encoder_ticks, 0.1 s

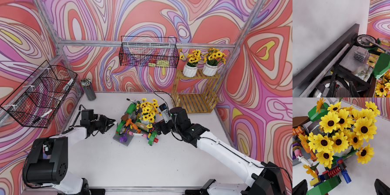R joints 35 75 57 -20 0 0, 325 -82 199, 65 45 -62, 57 -82 0, 93. L joints 2 91 44 3 41 -68, 383 214 96, 57 -63 -53, 49 -26 83, 17. Camera -90 15 818, 70 -1 -72, 0 -100 2
2443,2906,2700,1817,2050,2043,93,2076,3080,2545,2078,2518,1277,17

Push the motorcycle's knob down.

2443,2906,2700,1817,2050,2043,93,2055,3114,2565,2102,2474,1244,11
